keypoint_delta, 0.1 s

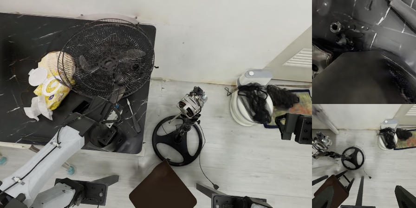R 383 508 109, 1 88 47, 100 2 -6, 92. L -199 756 123, 1 99 11, 82 6 -56, 22. Camera 820, 0 95 30, 100 0 0

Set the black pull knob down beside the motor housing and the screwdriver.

R476494497495497499496497509 L497483495512498513504496518
